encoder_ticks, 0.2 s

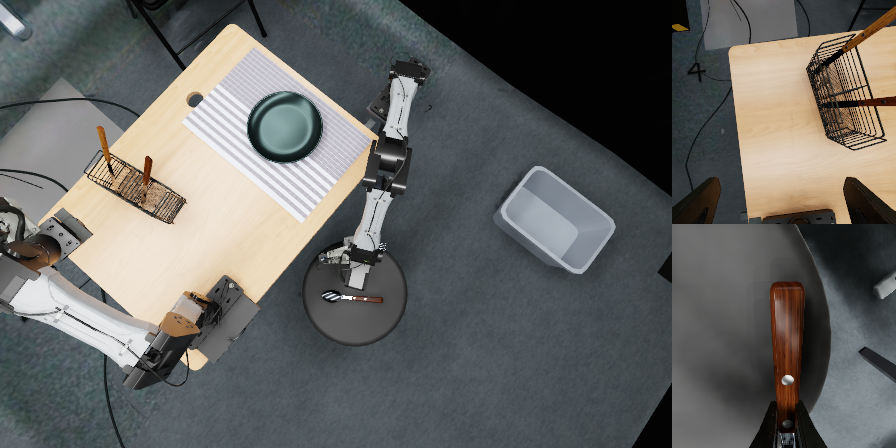R joints 116 162 114 -45 7 66, -186 27 469, 14 1 -99, 76 -64 10, 13. L joints 6 73 95 -85 6 12, 258 409 952, 44 -6 -89, -13 -99 0, 88. Camera -208 137 1712, 10 -12 -99, -77 -64 0
3368,3890,3340,1539,2129,2801,13,2115,2884,3126,1079,2118,2187,88

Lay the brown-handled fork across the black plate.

3379,3757,3246,1564,2119,2756,0,2017,2839,3091,1069,2119,2189,85
